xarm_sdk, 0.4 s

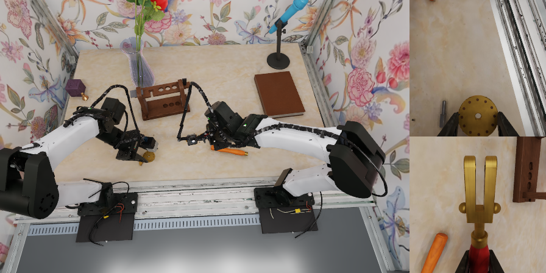R 212 -57 102, 44 40 -80, 82 17 54, 18. L 150 168 80, -11 -55 -83, -97 23 -2, 43. Camera -191 -34 829, 47 -1 -88, -4 -100 -1
right.set_servo_cartesian([212.0, -56.7, 101.7, 146.1, -14.5, 111.5])
right.set_gripper_position(166)
left.set_servo_cartesian([150.4, 168.0, 79.9, -178.4, -34.2, -104.2])
left.set_gripper_position(390)

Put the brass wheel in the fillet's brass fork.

right.set_servo_cartesian([243.0, -25.1, 143.2, 126.7, -16.9, 128.1])
right.set_gripper_position(0)
left.set_servo_cartesian([166.1, 134.6, 142.6, -180.2, -34.9, -87.2])
left.set_gripper_position(0)
